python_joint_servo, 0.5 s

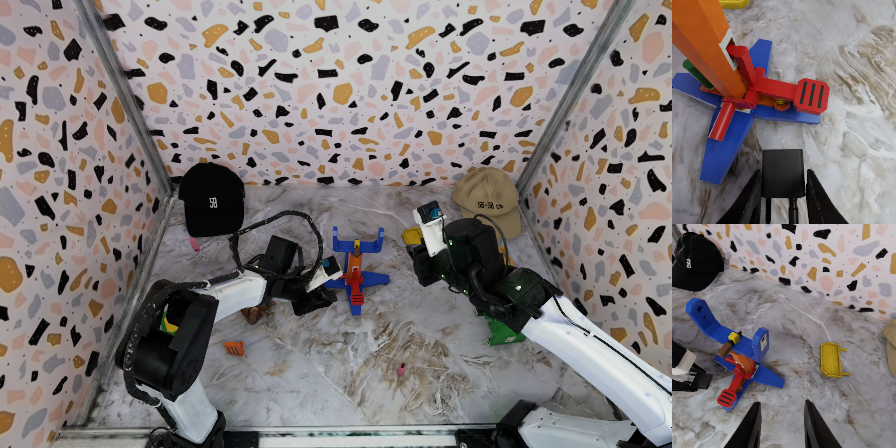R joints 37 67 63 -30 12 2, 311 -119 273, 79 31 -53, 41 -91 9, 29. L joints -22 98 52 -13 34 38, 314 70 67, 19 -69 -70, -95 -31 4, 31. Camera -139 70 867, 65 -3 -76, -2 -100 3
right.servo_j([0.639, 1.167, 1.098, -0.520, 0.213, 0.038])
right.gripper.move(0.029)
left.servo_j([-0.387, 1.703, 0.901, -0.226, 0.588, 0.669])
left.gripper.move(0.031)

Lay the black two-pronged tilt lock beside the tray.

right.servo_j([0.564, 1.165, 0.986, -0.389, -0.094, -0.273])
right.gripper.move(0.030)
left.servo_j([-0.453, 1.731, 1.190, -0.708, 0.776, 0.518])
left.gripper.move(0.018)
